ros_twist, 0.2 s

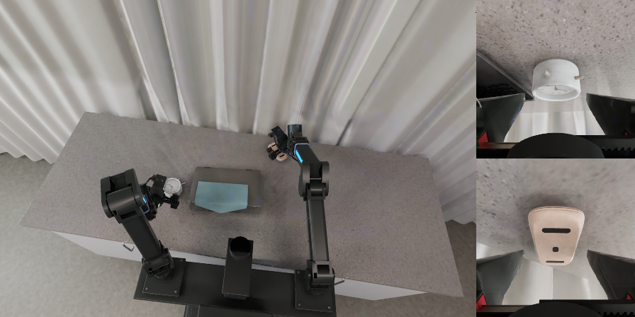R 615 -133 27, 43 35 -83, -63 77 -1, 84. L 313 333 67, 69 -14 -71, 20 98 1, 83. Camera -129 14 1128, 52 3 -86, 9 -100 2

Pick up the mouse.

right_twist: {linear: {x: 0.011, y: 0.013, z: -0.026}, angular: {x: 0.00, y: -0.01, z: -0.01}}
right_gripper: {position: 0.080}
left_twist: {linear: {x: 0.000, y: 0.000, z: 0.000}, angular: {x: 0.00, y: 0.00, z: 0.00}}
left_gripper: {position: 0.084}
